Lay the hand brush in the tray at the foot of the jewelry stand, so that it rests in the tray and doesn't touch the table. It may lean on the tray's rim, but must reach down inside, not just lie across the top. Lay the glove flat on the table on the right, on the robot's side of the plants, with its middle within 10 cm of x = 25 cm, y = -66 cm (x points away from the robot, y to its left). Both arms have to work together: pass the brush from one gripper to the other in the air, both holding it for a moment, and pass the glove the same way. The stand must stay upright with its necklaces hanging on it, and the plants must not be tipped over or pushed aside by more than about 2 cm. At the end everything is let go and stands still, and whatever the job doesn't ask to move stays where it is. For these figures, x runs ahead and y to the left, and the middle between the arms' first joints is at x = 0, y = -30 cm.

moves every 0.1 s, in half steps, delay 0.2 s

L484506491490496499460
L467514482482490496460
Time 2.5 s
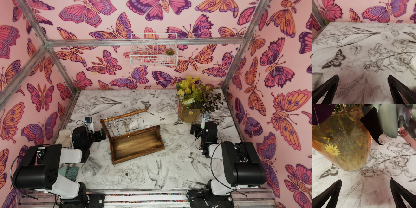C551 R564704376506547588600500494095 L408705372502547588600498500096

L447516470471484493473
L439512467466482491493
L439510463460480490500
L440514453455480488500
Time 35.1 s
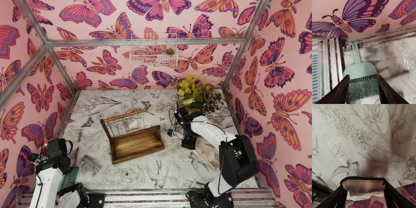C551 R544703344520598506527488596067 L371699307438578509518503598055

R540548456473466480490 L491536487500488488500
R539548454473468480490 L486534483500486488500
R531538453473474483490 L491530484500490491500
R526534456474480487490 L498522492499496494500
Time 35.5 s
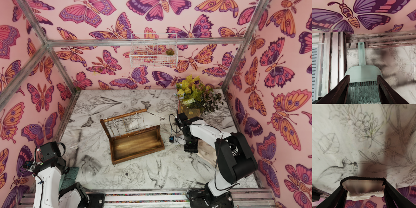C551 R549711342528596506513490599067 L368703303442581503505500600055

R522530456475484488490 L503516496
R522532454475486491490 L504514495495502496500
R521532452475486491490 L503514494495502496500
R521530452475486491490 L503514494494502497500
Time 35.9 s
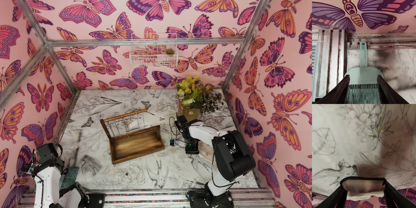C551 R551715343531595507508490599067 L367705303444583503502498600055

R519528451475488491490 L503512494494500497500
R519528451475488491490 L502508495
R519522451475488491490 L501504497
R518516449475488491490
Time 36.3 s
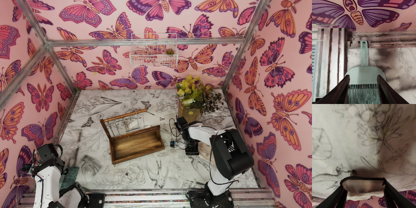C551 R551718343532594507506490599067 L367706302445584502502500600055

R518512449475490491490
R518512449473490492490
R519512446473490492490
R519512446473490492490
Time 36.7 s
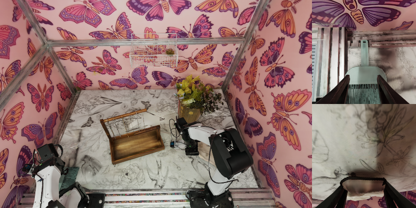C551 R551719343532594508506490599067 L367707302445584501502500600055

R516508450476492493490
R513504461479494495490
R508502473485496497490
R506500481490498499490
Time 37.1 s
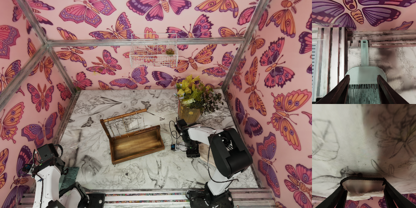C551 R553720339534594503502496600067 L367707302445584501502500600055

R502500487
R499500494
hold
hold
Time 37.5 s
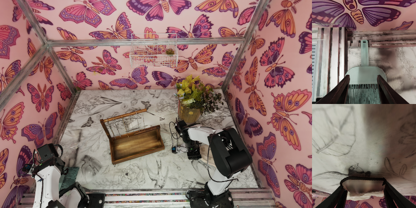C551 R554720337536593499500501600067 L367707302445584501502500600055

hold
hold
R499500503502502499526 L485518501
R499500503502502499526 L472538504500498500500
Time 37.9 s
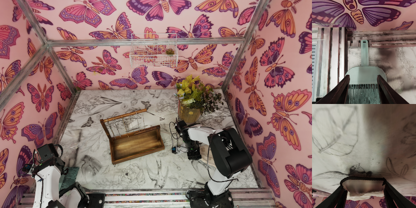C551 R554720336536593498500502600067 L367707302445584501502500600055

R499500503503502501523 L475534505
L472532511
L468526520509504504500
L468528520509502504500
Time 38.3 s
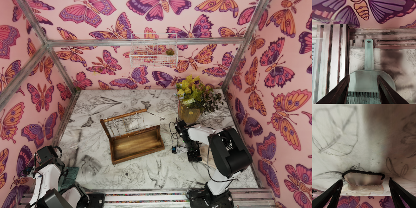C551 R554720336536593498501502600092 L365712300447585496499505600055

L473526522508504502500
L480514522508506502500
L482508521511506503500
L485510518510504501500
